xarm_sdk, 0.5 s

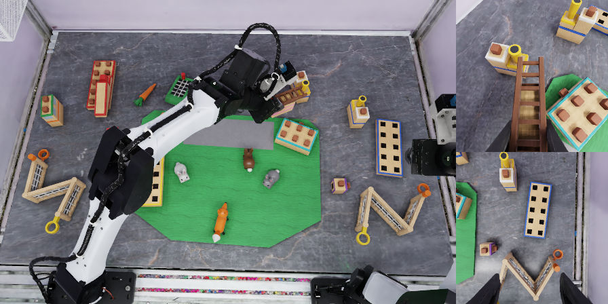R 269 -409 197, 41 0 -91, 0 -100 0, 61. L 452 -124 90, 32 -64 -70, -88 -47 2, 31. Camera -1 -28 863, 38 3 -93, 3 -100 -2
right.set_servo_cartesian([268.6, -409.2, 197.3, -179.9, -24.0, 0.2])
right.set_gripper_position(568)
left.set_servo_cartesian([451.8, -124.1, 90.2, 178.1, -45.5, -60.8])
left.set_gripper_position(285)

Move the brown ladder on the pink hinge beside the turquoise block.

right.set_servo_cartesian([268.8, -409.4, 197.5, -180.0, -24.0, 0.2])
right.set_gripper_position(580)
left.set_servo_cartesian([354.2, -238.7, 140.9, 180.1, -49.8, -58.3])
left.set_gripper_position(0)
